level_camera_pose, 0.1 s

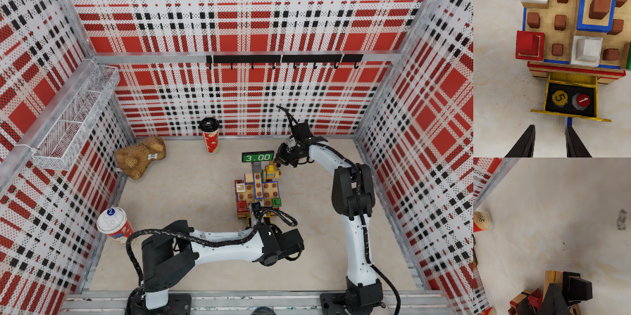R 169 825 673, -53 78 34, 76 61 -21, 0. L 57 788 339, -11 71 70, 99 0 17, 30. Camera 899, 0 77 64, 100 1 0
R542706418447578534576561479000 L514697335489571570599500517030

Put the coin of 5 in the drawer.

R543698419447575540576563482000 L514697335488571569599500517030
